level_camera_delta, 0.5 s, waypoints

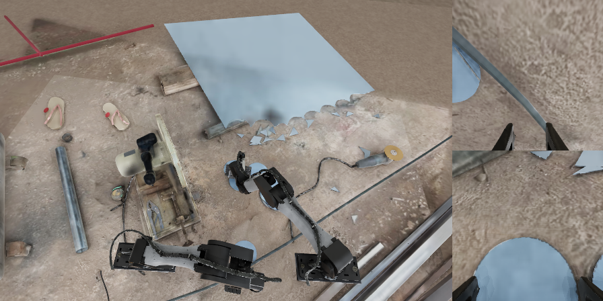R 80 1190 622, -7 62 78, 99 14 -3, 93. L 48 1153 70, -2 100 0, -17 0 -99, 31. Camera 1224, 1 85 52, 100 -2 0

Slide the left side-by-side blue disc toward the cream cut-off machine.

R508540480492502499501 L500501500500500500501
